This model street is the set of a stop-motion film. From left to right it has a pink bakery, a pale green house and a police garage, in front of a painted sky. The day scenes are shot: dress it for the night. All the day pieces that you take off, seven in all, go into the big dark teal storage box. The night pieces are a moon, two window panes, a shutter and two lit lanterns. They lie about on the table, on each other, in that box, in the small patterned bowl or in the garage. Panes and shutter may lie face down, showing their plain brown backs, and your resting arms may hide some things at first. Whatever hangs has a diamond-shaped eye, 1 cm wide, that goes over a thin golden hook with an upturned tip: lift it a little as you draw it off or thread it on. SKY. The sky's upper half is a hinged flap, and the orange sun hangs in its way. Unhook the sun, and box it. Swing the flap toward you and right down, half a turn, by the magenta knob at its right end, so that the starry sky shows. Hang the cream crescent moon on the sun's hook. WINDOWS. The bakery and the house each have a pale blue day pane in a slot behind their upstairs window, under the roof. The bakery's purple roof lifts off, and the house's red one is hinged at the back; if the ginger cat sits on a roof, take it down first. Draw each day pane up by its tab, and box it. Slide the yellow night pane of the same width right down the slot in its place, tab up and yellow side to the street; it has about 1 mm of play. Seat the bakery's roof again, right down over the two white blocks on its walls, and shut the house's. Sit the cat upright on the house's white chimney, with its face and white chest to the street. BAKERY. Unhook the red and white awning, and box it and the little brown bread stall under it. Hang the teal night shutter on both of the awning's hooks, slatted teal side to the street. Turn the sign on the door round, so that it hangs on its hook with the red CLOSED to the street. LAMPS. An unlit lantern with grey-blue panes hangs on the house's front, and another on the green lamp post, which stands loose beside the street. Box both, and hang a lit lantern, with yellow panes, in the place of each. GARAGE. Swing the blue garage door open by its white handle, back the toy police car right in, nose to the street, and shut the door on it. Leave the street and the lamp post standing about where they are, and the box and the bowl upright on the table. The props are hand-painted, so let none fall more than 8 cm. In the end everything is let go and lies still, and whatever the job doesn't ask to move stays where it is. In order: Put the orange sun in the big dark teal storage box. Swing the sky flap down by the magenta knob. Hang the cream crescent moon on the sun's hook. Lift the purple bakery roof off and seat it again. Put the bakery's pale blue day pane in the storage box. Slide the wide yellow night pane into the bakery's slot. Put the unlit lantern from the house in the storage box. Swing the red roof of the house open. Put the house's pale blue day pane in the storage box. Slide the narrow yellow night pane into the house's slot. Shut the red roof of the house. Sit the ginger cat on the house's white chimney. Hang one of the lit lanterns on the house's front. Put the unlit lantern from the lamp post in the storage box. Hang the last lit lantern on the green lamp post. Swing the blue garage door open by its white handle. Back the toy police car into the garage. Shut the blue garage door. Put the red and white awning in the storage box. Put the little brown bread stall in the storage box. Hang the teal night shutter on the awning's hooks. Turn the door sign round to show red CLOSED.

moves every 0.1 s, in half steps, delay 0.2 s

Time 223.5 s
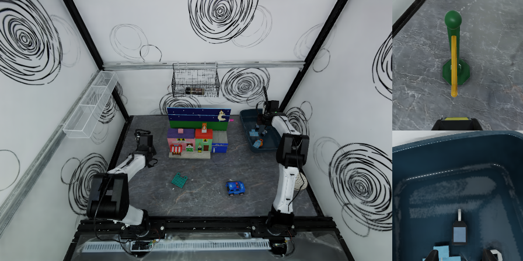C550 R607702438502579562599505490039 L421697377466571562588501547023

L497498503
L496498501
hold
hold
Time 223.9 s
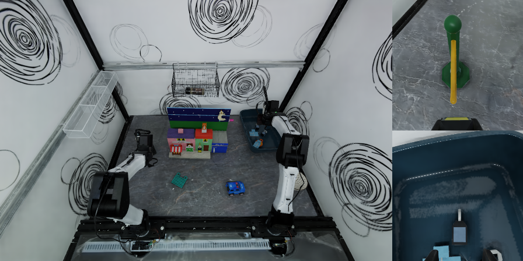C550 R607702438502579562599505490039 L420697378466570562588501547023

hold
hold
hold
L494502510
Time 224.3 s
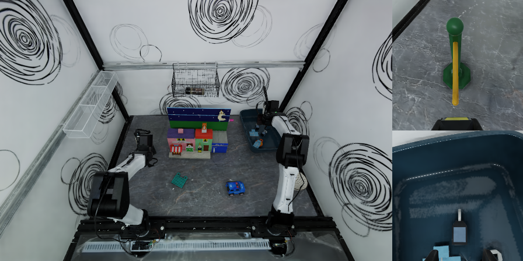C550 R607702438502579562599505490039 L420696378465570562588501548023

L488502521
L487504523
L490504521500502502490
L499502513
L504500507
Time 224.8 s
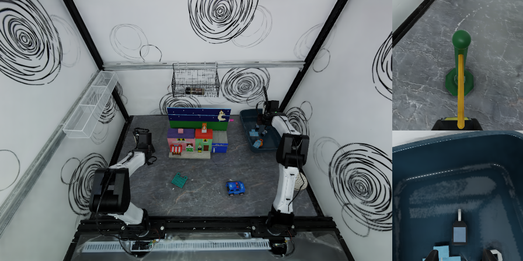C550 R607702438502579562599505490039 L417697380463570561587502550023

L503498505
L503498503
L503500503
L505500503
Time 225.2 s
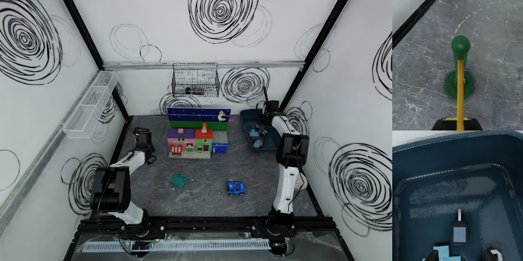C550 R607702438502579562599505490039 L417697381463570561587502550023

L504500501
L504500501
L504500501
hold
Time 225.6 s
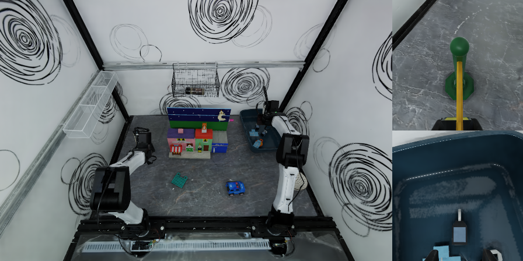C550 R607702438502579562599505490039 L417697381463570562587503549023

hold
hold
hold
hold
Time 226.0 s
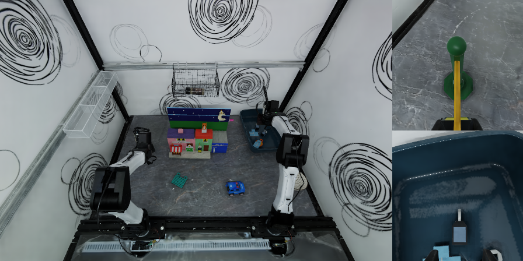C550 R607702438502579562599505490039 L418697381464570562588502548023

L498500502
L497498507
L496498509
L494500510
L493504504
L494504501
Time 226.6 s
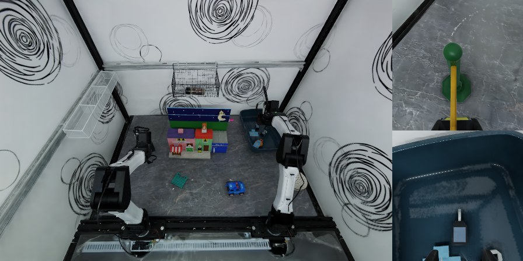C550 R607702438502579562599505490039 L418696383465569563588502548023

L496504499
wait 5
L499504504
L495506507500502500490
L494508511
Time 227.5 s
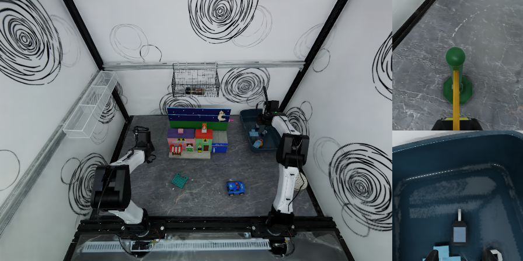C550 R607702438502579562599505490039 L417697383464570562588502548023

L493506514
L495504513
L495504513
L498500509
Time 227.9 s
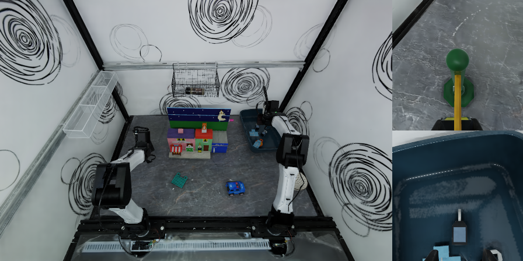C550 R607702438502579562599505490039 L416699384465570562588502548023

L499498506
hold
hold
hold
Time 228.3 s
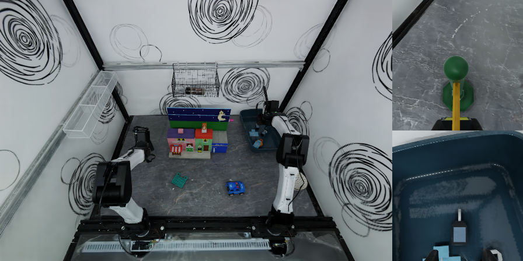C550 R607702438502579562599505490039 L415699385465570562588502547023

hold
R488478492510504498495 L500498502500500500515
R476456483520506496495 L500498502500500500515
R456442440523512495500 L508488478496498499513
R438402419536516494500 L517480453492498500500
R423378398544518495500 L523464444492498500500
R422376392548520494500 L525446444498498500500
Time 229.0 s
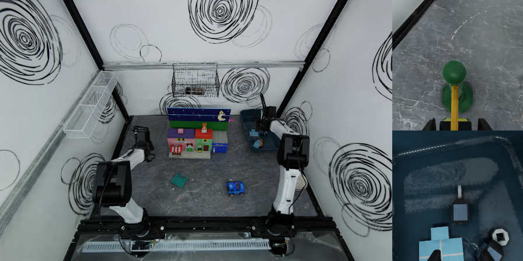C550 R603708425506581559599503486035 L415699384465571561588503547036

R419398389546518496500 L522464459500498500500
R418420387545516499500 L514486470
R407438391545512501500 L508504478496496501500
R400446395547508500500 L504508479496496501500
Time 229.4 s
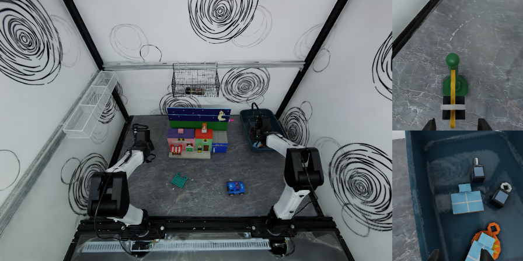C550 R587697404511570570599501483035 L419690381466569564589501546036

R387454410550502504500 L502506481
R381462421552498505500 L502506481
R374484437551496508500 L502506481
R368504448547496508500 L502506481
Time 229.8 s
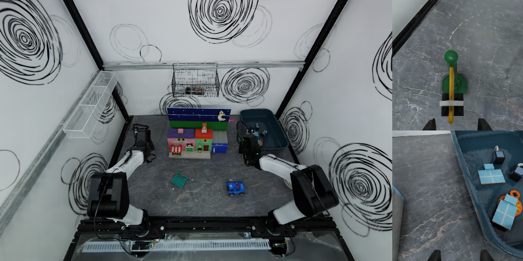C550 R566697385508559581599501490035 L419691381466569564589501546036

R366516457543498511500 L501504484
R367526461542500514500 L499502488
R377514471538502516500 L498500492
R385502480535502521500 L499500496
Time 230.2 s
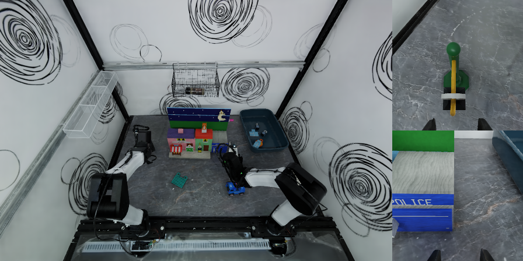C550 R542706374499547588600500501035 L419691379465570563588502547036

R415490504529504520500
R433488523524504517500
R470488531515506511500
R494492530509508504500
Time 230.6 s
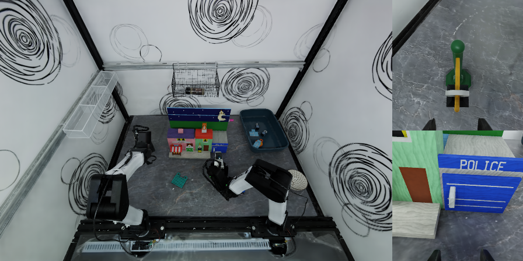C550 R526713371494538592600502506035 L419691378465570562588502548036

R501486524507508503500
R502484518505506503500
R497482513505504503500
R496482509505504503500
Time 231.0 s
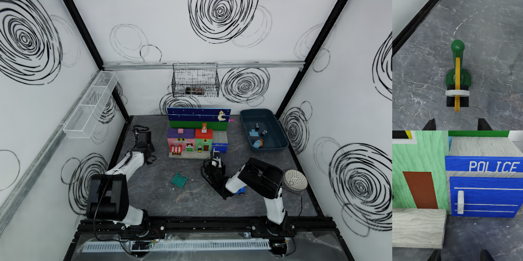C550 R525714374495536593600503504035 L419691378465570562588502548036

R496484509505504503500
R496482509505504503500
R497486507
R501490504
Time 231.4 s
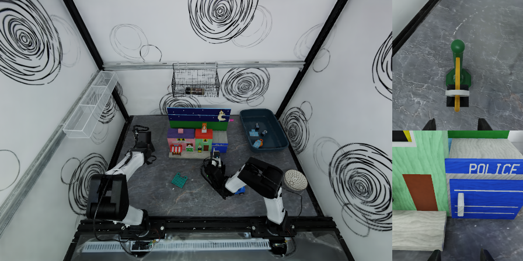C550 R525713374496535593600504503035 L419691378465570562588502548036

R502494502
R500496502
hold
hold
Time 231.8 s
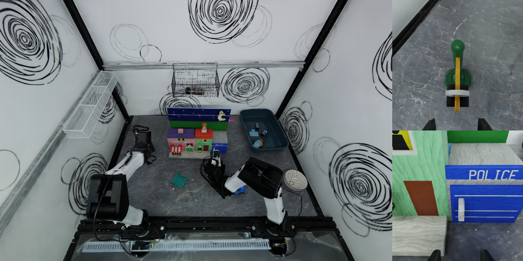C550 R525712375497535594600504502035 L419691378465570562588502548036

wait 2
R501514516498498498500
R501528533497496497500
R499532543497496495500
R494536540495494495500
R488526531498492498500
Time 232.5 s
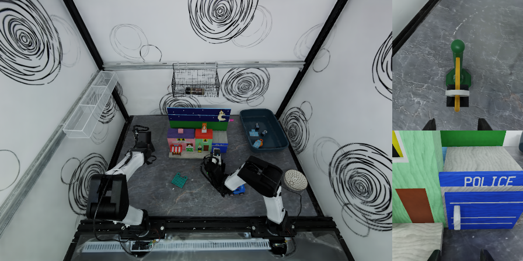C550 R527714380500535594600503499035 L419691378465570562588502548036

R485520528498492500500
R487516525498492502500
R487512525500492502500
R486504521500492502500
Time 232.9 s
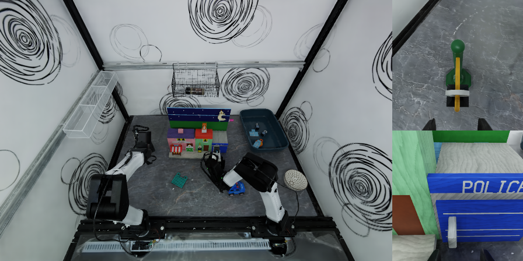C550 R527716385500535594600502499035 L419691378465570562588502548036

R485502517501492504500
R484504510500492502500
R486508503500492502500
R488512501498492500500
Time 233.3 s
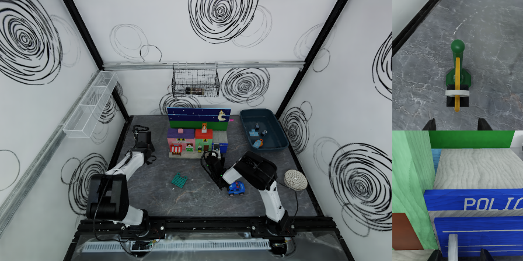C550 R527714388500534594600504499035 L419691378465570562588502548036

R487514499498492500500
R489514498498492500500
R489514498498492500500
R491512498498494500500
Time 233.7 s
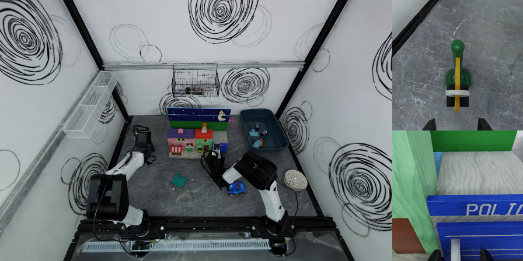C550 R526714388499533594600504500035 L419691378465570562588502548036

R494508499
R498504498
hold
hold
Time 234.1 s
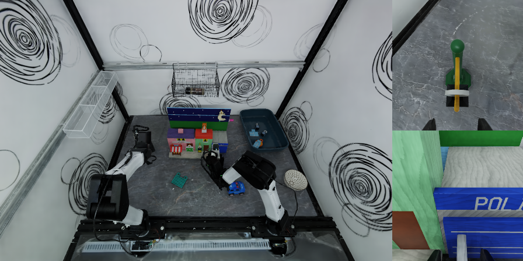C550 R525716388496534594600504503035 L419691378465570562588502548036

hold
R502502500500500498495
R502502500500500498495
R502502500500500498495
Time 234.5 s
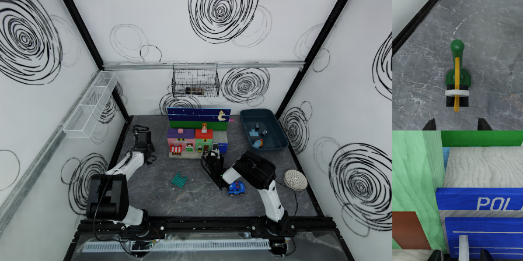C550 R525715388496534594600504503033 L419691378465570562588502548036

R502502500500500500495
R502502500500500500495
R502502500500500500495
R502502500500500500495
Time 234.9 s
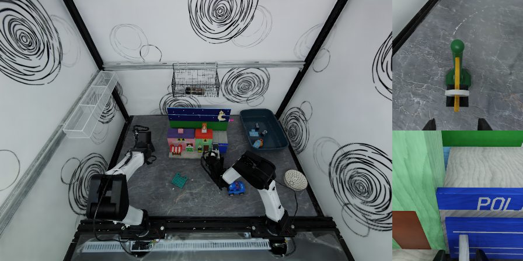C550 R525716388496534594600504503025 L419691378465570562588502548036

R502502500500500500495
R502502498500500500495
R502502498498500500495
R502502498498500498495
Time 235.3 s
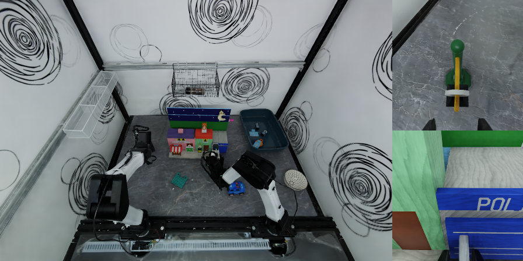C550 R525715388496534594600504503018 L419691378465570562588502548036

R502502498498500498495
R502502498498502498495
R502502498498502498495
R502500498500500500495
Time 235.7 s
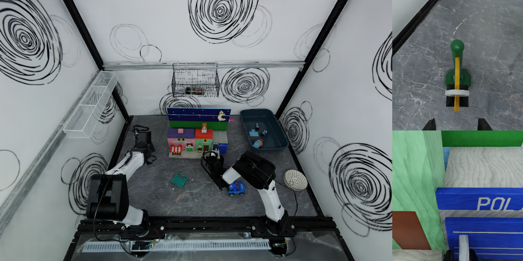C550 R525716388496534594600504503010 L419691378465570562588502548036

R500498500500500500495
R498498498500500500495
R498498498500500500495
R498498498500500500495
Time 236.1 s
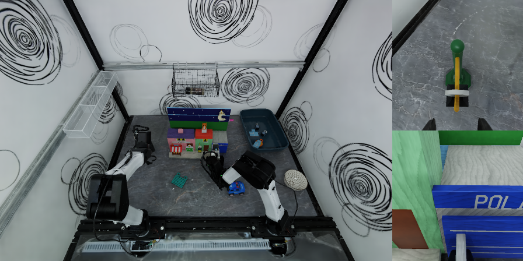C550 R525716388497534594600504502007 L419691378465570562588502548036

R500498500500500500508
hold
hold
hold
R497502488498484500500
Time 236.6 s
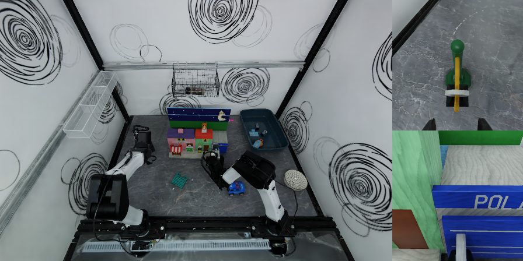C550 R525716388496534594600504503007 L419691378465570562588502548036

R495506477496466499500
R496510464491452498500
R497516458489448494500
R503526454481450490500
R506536454477450487500
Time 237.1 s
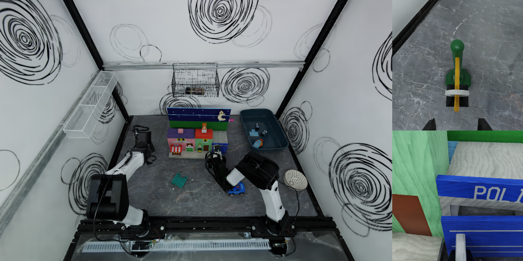C550 R526716383478537590597505522007 L419691378465570562588502548036

R508538453474450485500
R508538451474452485500
R511540448472452484500
R513542446472452484500
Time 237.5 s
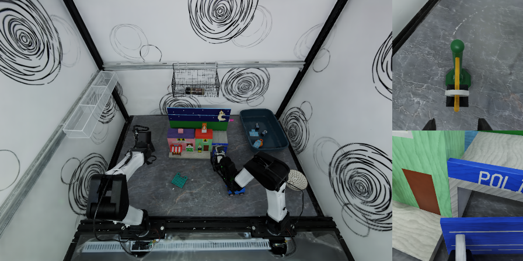C550 R527716379460544581591505542007 L419691378465570562588502548036

R515544446472450484500
R516544443471450482500
R513538448474450483500
R511530455476450485500
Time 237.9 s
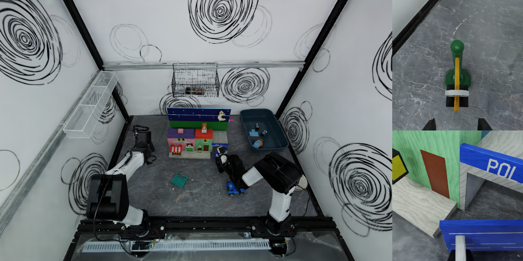C550 R529717375447551568581505559007 L419691378465570562588502548036

R514530452476448485500
R518530451476448483500
R521528453476448483500
R521526455478450484500
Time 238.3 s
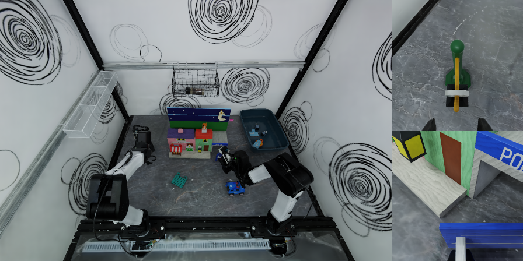C550 R532717372438556554569505573007 L419691378465570562588502548036

R522524459480454484500
R522522460483458485500
R524528460480460484500
R524534460479460486500
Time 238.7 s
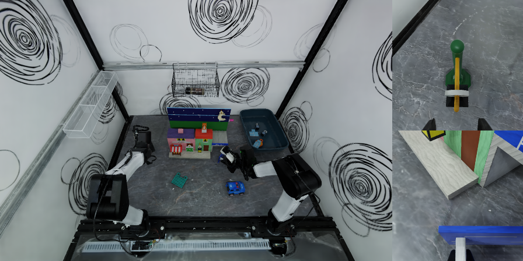C550 R536717369432563537551506586007 L419691378465570562588502548036

R525532462480462484500
R523530466483464485500
R521522473485466487500
R520514479490470490500
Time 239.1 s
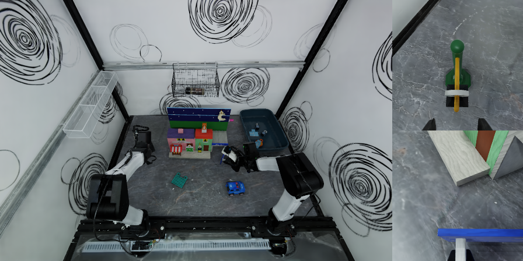C550 R539718367431568525539506592007 L419691378465570562588502548036

R514508489494478493500
R508500500502484498500
R504500501500490500500
R500500502500492500500
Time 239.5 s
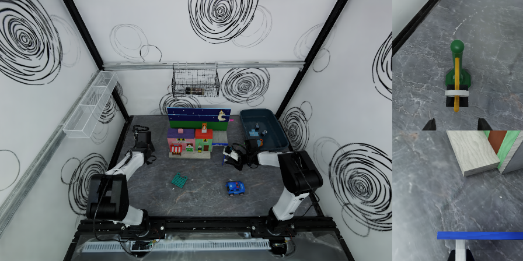C550 R541718366431571517529505596007 L419691378465570562588502548036

R500500502500494500500
hold
hold
hold
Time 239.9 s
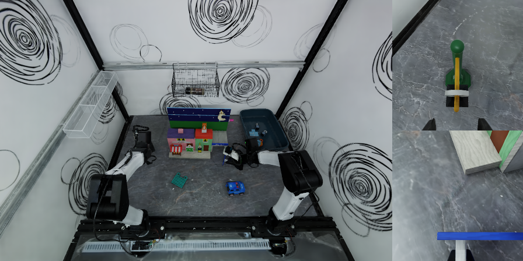C550 R541718366432571516528505596007 L419691378465570562588502548036

hold
hold
hold
hold
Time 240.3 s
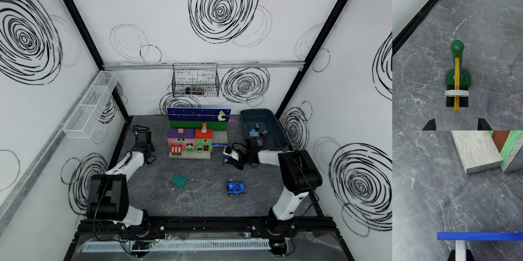C550 R542718366431571515526505596007 L419691378465570562588502548036

hold
hold
R497500503502500502524
R497500503502500502524
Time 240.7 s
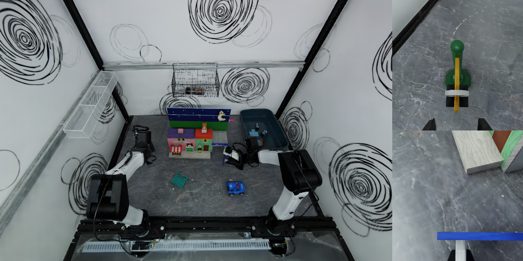C550 R542718366431571515526506596011 L419691378465570562588502548036

R496498501502500502514
R498496500
hold
hold
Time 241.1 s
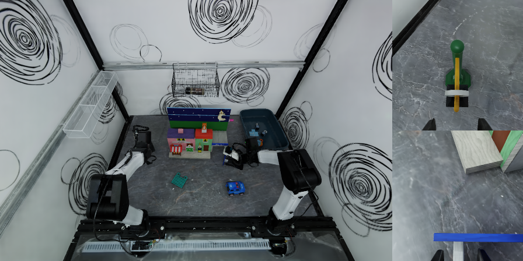C550 R542718367431571515526505596030 L419691378465570562588502548036

R517476484496500501500
R535456472494498499500
R552438464489504494500
R560430465488508490500
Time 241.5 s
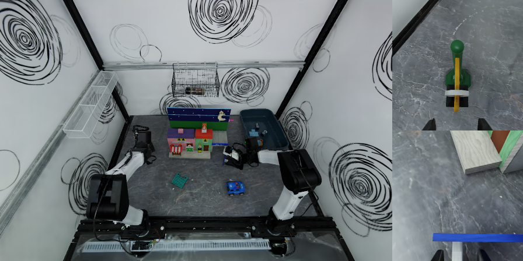C550 R545716366432571515527506596030 L419691378465570562588502548036

R543434454469528478500
R533444442450550466500
R526438429439572454500
R528430422435590446500
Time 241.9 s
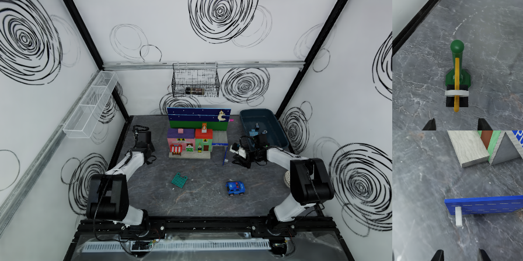C550 R550706362437576516536510593030 L419691378465570562588502548036

R529422424443602445500
R530420428451610445500
R516434439461612451470
R506444454470612453470
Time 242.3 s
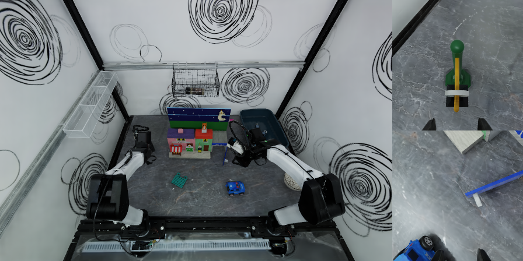C550 R548691353461591514569519570030 L419691378465570562588502548036

R490464482482612463488
R479480509490610472500
R474522553500610482500
R470548588510610490500
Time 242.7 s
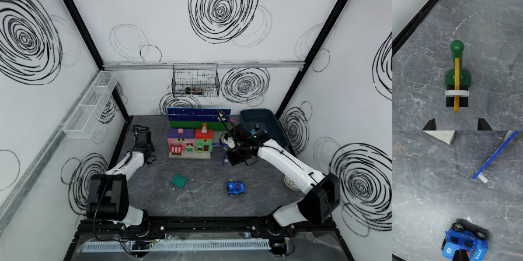C550 R540683348482597515594513530000 L419691378465570562588502548036

R479576613513602493500
R484586626516590497500
R495586601516566497500
R505584572516546497500
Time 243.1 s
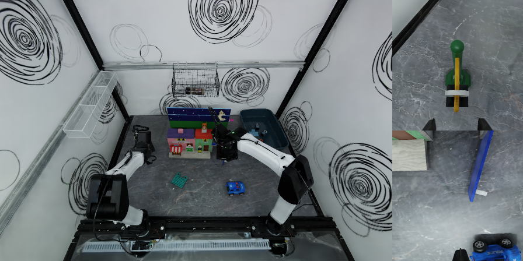C550 R533698362496598518598507481000 L419691378465570562588502548036

R511578543513526495500
R515580523509514494500
R533554509509496492500
R550526504509484494500
